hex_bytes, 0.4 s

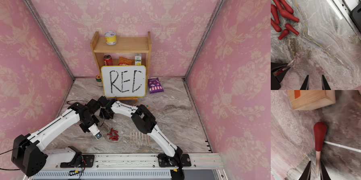R -253 857 414, -46 89 3, 89 46 -1, 16. L -282 762 289, -1 100 -2, -72 -2 -70, 22. Camera 874, 0 78 63, 100 1 0

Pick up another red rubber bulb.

7D684D6617FE800804D68800800800800800809C32
